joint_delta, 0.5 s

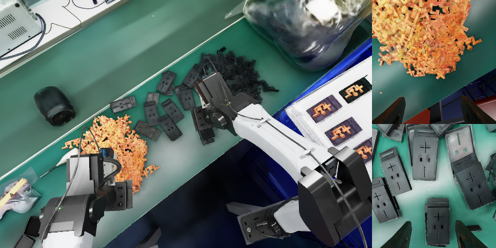R joints 15 99 62 -34 -3 17, 356 -124 63, 30 14 -94, 0 -99 -14, 58. L joints -13 71 52 -62 1 3, 216 180 114, 15 -5 -99, -26 -96 1, 73. Camera 152 -2 779, 27 -8 -96, -31 -95 0

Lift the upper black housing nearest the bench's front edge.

R501524445568504499501 L500500500500500500501
